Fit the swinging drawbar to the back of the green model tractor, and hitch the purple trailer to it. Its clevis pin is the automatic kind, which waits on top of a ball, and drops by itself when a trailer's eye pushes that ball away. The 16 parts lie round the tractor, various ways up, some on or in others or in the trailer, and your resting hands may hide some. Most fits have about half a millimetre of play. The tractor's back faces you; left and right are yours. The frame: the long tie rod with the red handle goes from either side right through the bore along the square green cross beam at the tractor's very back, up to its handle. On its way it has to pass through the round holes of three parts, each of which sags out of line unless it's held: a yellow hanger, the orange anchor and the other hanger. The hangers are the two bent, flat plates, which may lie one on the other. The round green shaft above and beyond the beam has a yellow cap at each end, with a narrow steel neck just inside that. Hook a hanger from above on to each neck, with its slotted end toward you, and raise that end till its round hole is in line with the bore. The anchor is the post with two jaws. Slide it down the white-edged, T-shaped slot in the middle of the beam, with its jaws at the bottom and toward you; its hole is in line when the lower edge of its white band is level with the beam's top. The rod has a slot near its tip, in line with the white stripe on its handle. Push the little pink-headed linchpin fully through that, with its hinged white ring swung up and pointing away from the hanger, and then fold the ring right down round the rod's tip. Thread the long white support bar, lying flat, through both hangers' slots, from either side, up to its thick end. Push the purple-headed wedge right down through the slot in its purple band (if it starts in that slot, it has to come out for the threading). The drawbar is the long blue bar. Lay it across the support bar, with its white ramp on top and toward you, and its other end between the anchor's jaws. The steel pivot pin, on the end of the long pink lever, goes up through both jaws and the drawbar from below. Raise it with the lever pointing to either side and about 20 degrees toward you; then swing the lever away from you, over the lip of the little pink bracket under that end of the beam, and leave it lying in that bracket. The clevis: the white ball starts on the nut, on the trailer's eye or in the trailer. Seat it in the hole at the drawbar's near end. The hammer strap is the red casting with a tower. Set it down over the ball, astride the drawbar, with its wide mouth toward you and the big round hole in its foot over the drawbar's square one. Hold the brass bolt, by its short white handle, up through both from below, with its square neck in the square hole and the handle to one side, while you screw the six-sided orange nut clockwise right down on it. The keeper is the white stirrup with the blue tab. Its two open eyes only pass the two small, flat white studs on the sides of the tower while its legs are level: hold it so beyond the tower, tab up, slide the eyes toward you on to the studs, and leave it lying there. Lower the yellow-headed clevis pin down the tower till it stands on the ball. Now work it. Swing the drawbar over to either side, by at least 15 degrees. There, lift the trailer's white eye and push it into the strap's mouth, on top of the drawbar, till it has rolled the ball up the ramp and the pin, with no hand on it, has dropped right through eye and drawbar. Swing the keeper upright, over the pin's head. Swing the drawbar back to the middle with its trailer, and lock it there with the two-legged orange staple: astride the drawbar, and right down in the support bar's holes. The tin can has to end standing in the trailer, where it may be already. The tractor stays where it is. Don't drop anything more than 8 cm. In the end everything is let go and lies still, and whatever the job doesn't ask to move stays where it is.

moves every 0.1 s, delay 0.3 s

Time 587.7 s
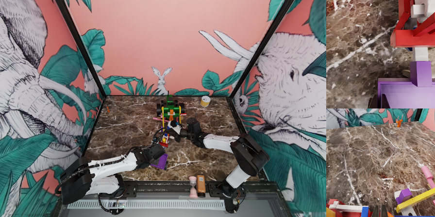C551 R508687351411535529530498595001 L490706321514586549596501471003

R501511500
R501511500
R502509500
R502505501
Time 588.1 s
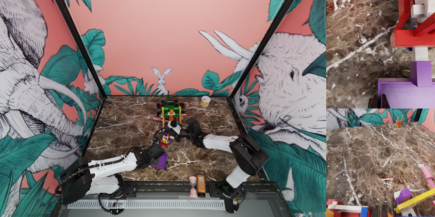C551 R508687351411535529530497595001 L490706321514586549596501471003

R502502501
hold
hold
hold
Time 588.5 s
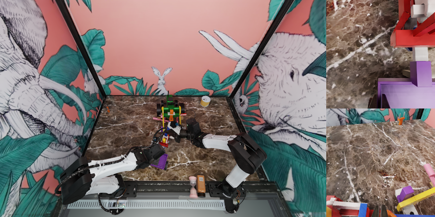C551 R508690351411536528529498596001 L490706321514586549596501471003

R500500497
R499499494
R499495492
R499491492
R498485492
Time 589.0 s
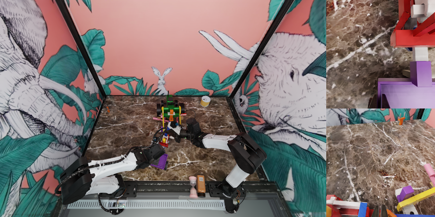C551 R508690351411536527528498596001 L490706321514586549596501471003

R497481491
R496481490
R496482490
R496483489
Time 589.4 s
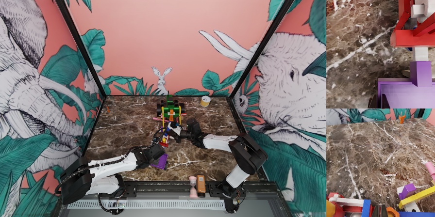C551 R508689350411537527528498596001 L490706321514586549596501471003

R496483488
R497486491
R497490493
R498493495
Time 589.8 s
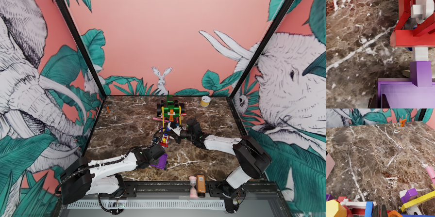C551 R507686348411536527528497596001 L490706321514586549596501471003

R498493495
R498493495
R498493495
R498493496
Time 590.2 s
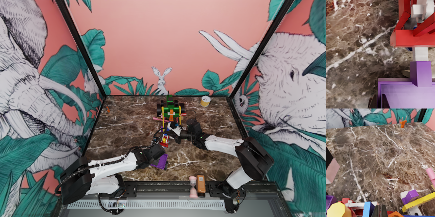C551 R507684347411536528528496596001 L490706321514586549596501471003

R498496497
hold
hold
hold
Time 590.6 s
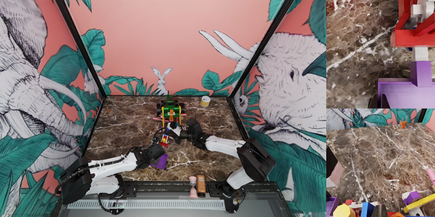C551 R507683346411536528529497596001 L490706321514586549596501471003

hold
R499496497
R497494495
R496492492
R496492491
R497494490
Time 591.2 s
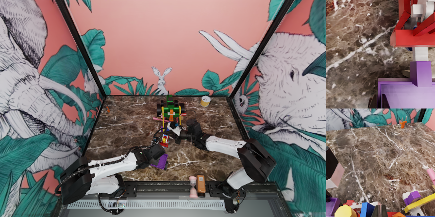C551 R507683345411536528529498596001 L490706321514586549596501471003

R498495491
R499497492
R500499494
R501501495
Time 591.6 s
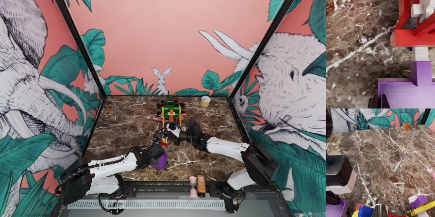C551 R505680341411536527528498596001 L490706321514586549596501471003

R502503495
R502503495
R501503495
R502503498
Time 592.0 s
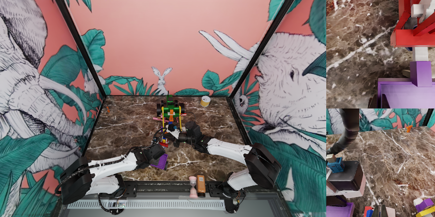C551 R504678338410536526527498596001 L490706321514586549596501471003

R502503501
R503502503
R503502503
R503502502
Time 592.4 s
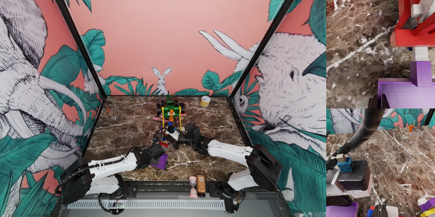C551 R503678336411536526527498596001 L490706321514586549596501471003

R503502502
R503501502
R502499502
R501498503
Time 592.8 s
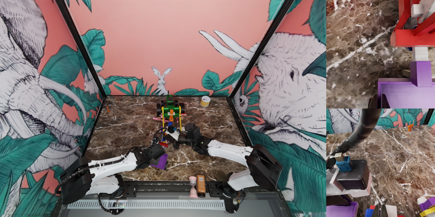C551 R503679336411537527528498596001 L490706321514586549596501471003

R500497503
R500497502
R500498502
R500498501
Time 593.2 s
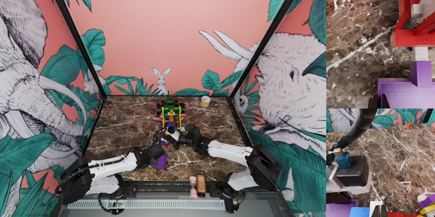C551 R504680336411537527529498596001 L490706321514586549596501471003

hold
hold
hold
R493506502
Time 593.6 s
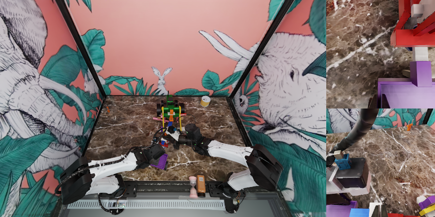C551 R504679336411536528529498596001 L490706321514586549596501471003

R487513505
R482520507
R478525507
R477528506
R478536505497500496500
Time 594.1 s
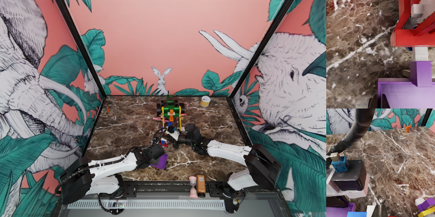C551 R502679337411535529529496596001 L490706321514586549596501471003

R480543505495501494500
R482552504493501492500
R484560504492502489500
R491562501490502487500
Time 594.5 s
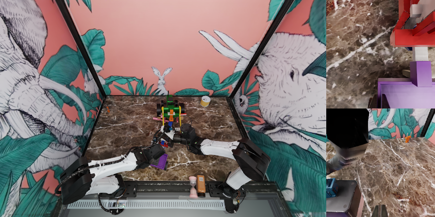C551 R495678340408526529528493596001 L490706321514586549596501471003

R499564499489503484500
R506566497488503482500
R507566496488503481500
R507566496488502481500
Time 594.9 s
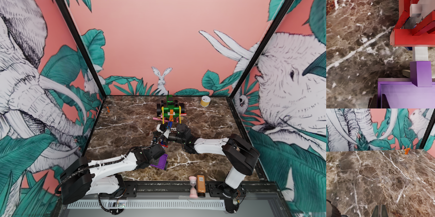C551 R488676342406517529527491596001 L490706321514586549596501472003

R507566496488502481500
R507566496488502481500
R508566496488502481500
R508566496488502481500
R507566496488502481500
R507566496488502481500
R507566496488502481500
R507566496488502481500
R500500500500500500500
hold
R500504500
R500505500
R500505500
